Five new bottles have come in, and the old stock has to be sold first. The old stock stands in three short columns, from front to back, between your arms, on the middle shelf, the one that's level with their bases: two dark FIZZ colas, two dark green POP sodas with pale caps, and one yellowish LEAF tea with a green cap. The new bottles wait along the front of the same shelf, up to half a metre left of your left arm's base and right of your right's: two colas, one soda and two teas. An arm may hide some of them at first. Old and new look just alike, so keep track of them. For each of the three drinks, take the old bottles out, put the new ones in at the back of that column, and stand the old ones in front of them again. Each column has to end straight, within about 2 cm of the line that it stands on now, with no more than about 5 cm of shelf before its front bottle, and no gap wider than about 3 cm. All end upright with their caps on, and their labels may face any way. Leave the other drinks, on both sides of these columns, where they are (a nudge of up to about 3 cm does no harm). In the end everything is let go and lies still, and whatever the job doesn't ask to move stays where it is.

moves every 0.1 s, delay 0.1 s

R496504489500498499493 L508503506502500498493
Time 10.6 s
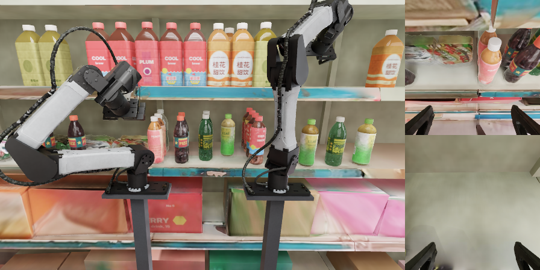C515 R609490484504554584600499496094 L438538446501553585600500499094

R492509479500497499493 L515507511503500495493
R488517458499499498500 L525520519504500494500
R481520443500500497500 L531528523505500493500
R477526436501503496500 L533532526506500493500
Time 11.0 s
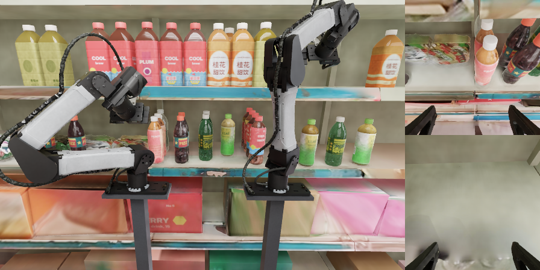C515 R610496472509557582600498491087 L444545450501553585600500498087

R475532437501505495500 L535530528507500493500
R478540451500504496500 L534521531510498491500
R483543463500504496500 L532514534514495490500
R484553475499502498500 L534503533518493488500
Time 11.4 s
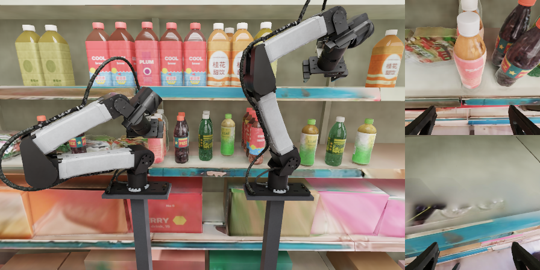C515 R606510452523558578597494476087 L455558458503551586600497498087

R484560480498502499500 L538497531520493488500
R481568485498502500500 L542491521521496489500
R480571488498503500500 L541488513521496489500
R481570492498505503500 L534490504516500494500
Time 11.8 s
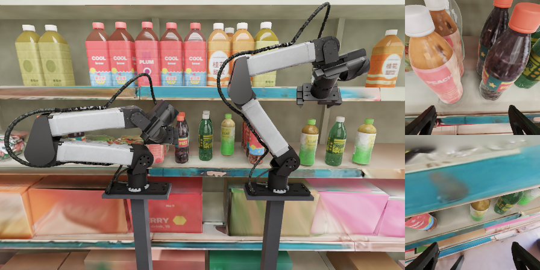C515 R599534445525562574595497470087 L470562463508539592600495493087

R482568495497507505500 L527496499511502499500
R484561501496508506500 L513497500507500499500
R484557505496509508500 L503496501506498498500
R484541511496507507500 L497495502505496497500
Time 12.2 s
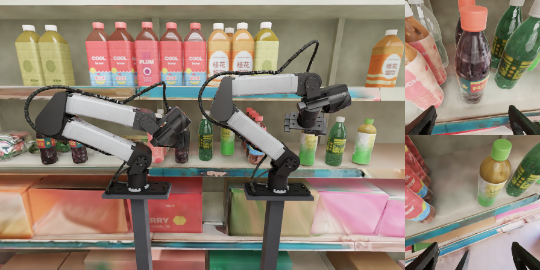C515 R591557445525567570594501466087 L477562462513534593599497488087

R487529514497508507500 L496495502504496498500
R486514518499507506500 L495497502503497499500
R485507520500508506500 L495498501503497500500
R483500518502508505500 L496499501
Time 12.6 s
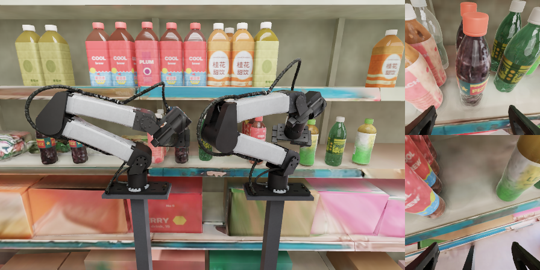C515 R582565452516571569597503474087 L477561463512531594599495489087

R483497517503509504500 L497499501
R484494513505511503500
R485492512507511503500
R486490510510512503500
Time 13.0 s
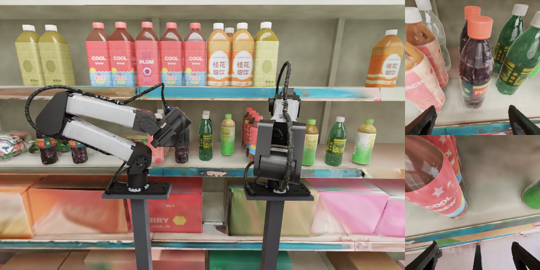C515 R569565457507571570598506484087 L476561463510530595599495491087

R487488509512512504500
R482487511515510506500
R478485512518510508500
R466484516521507510500
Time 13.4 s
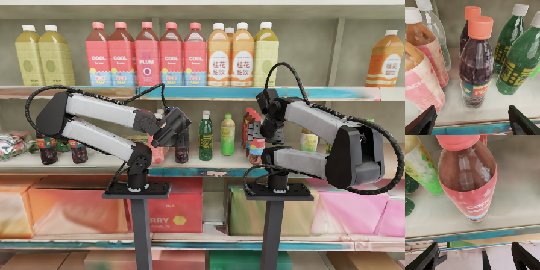C515 R558564459500565576599510491087 L476561463510530595599495491087

R456483519522504511500
R450482526524504508500
R445479531527502506500
R452476538529503504500
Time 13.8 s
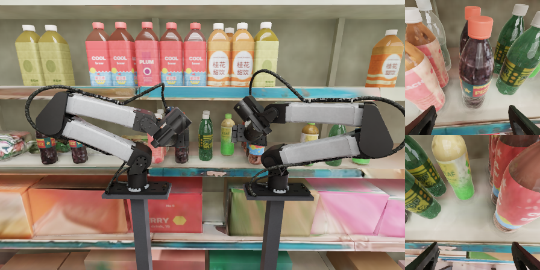C515 R541566464493553585599510502087 L476561463510530595599495491087

R460471541530503504500
R473467542529504504500
R482465541528504504500
R492468537524504504500
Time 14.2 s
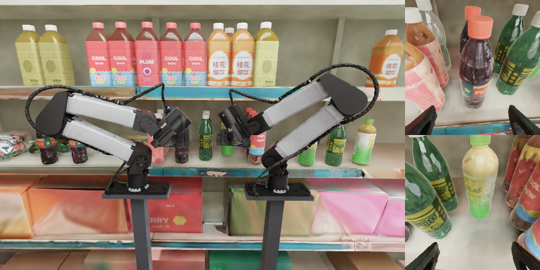C515 R531567475496536593600502504087 L476561463510530595599495491087

R497472531521503503500
R502479523515504502500
R504490517509504500500
R502492510506502501500
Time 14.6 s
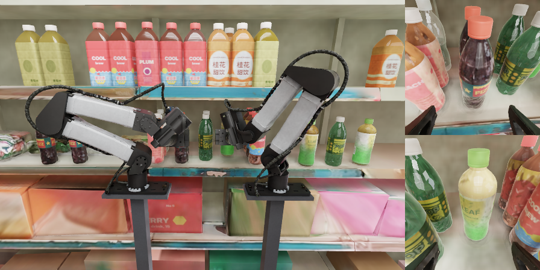C515 R533566483501525597600499499087 L476561463510530595599495491087

R501493505504501502500
R499492502504500503500
R499493501503500502500
R499495501
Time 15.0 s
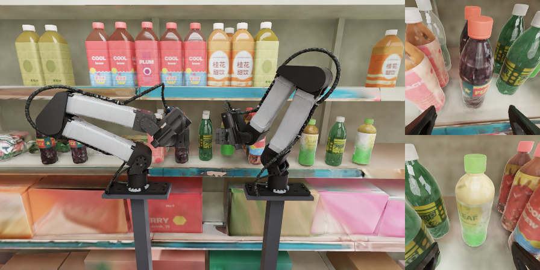C515 R533565484502523597600500498087 L476561463510530595599495491087

R500497501
R500498501
hold
hold
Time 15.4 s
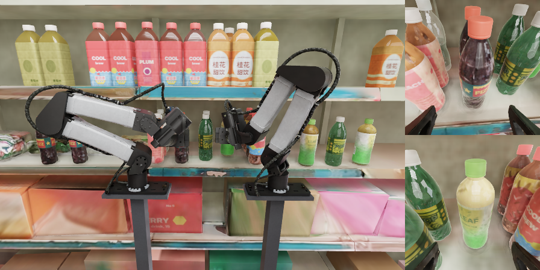C515 R533564484502521598600500498087 L476561463510530595599495491087

hold
hold
hold
R496498502503498501500 L506497505503498497500
R491494504506496503500 L512493511507495494500
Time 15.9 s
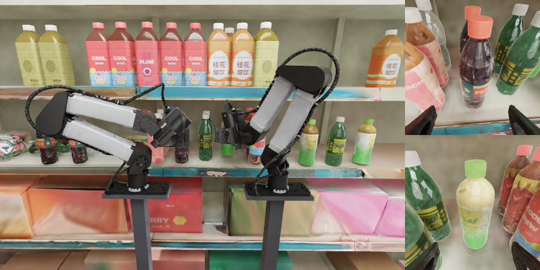C515 R533564484502521598600500498087 L477561463511530595599494491087

R488497513506493502500 L514496515508493494500
R487497522506490502500 L512496517510491495500
R490498532505490502500 L510495518510491494500
R489497538505490502500 L508493518510491494500
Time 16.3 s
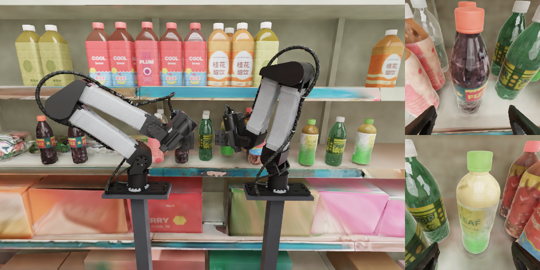C515 R534569490499521598600497501087 L481565467505526596600497496087

R488492540506491504500 L507491519509492494500
R487490540506492504500 L507491520509493494500
R492491532505495504500 L505491522508493495500
R496494524503498503500 L504491523508494495500
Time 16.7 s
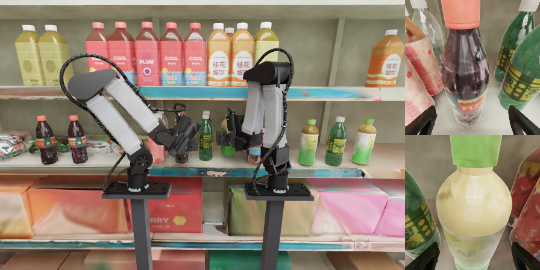C515 R535571502497520598600498504087 L482567473497521598600499504087

R496494514502498502460 L503491525507494496500
R494494508502498502460 L502491526506495496500
R495495505502499502460 L499495522504495497500
R496495505502499502460 L497497517503495498500
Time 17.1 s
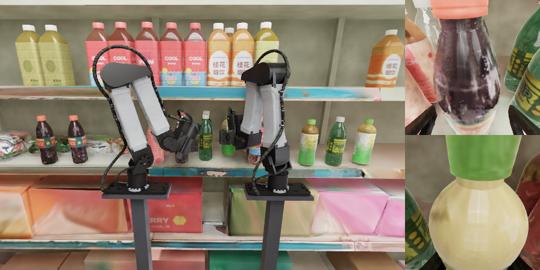C515 R535571504496520598600498505063 L480570480487519597599503512087

R496491506503500502460 L501494511503497497460
R495488507504500503460 L504492508503499496460
R499471509508503506490 L506490506503500496460
R501453510512505510490 L504491505503499496460
